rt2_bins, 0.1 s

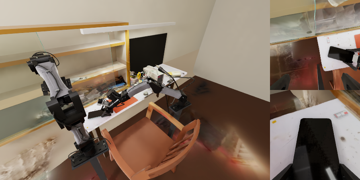R 269 243 15, 23 77 -59, 96 -28 1, 79. L 273 444 307, 47 0 -88, 0 -100 0, 90. Camera -402 326 689, 70 -42 -58, -51 -86 0

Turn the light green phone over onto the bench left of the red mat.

0 128 128 127 127 128 128 2 128 128 128 128 128 128 4
